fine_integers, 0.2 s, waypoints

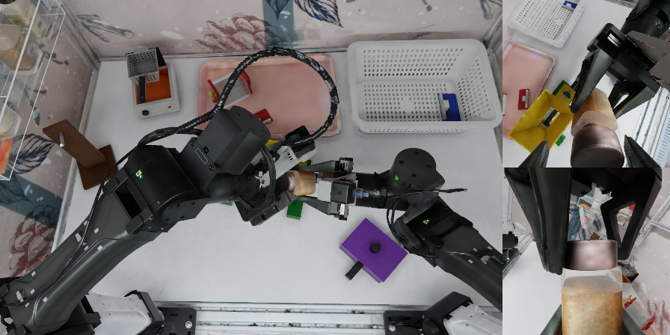R 224 -17 296, 15 99 -6, 90 -11 43, 41. L 211 15 343, 32 -52 -79, -90 -44 -7, 69. Camera -11 7 905, 40 8 -91, 2 -100 -8
22434,-1704,29605,-11345,-15310,-15885,4133,21149,1547,34266,23031,-14737,8363,6945

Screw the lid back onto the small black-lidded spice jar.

23091,-1785,29703,-11616,-15247,-16184,0,20310,2977,36386,22647,-14283,9003,7028
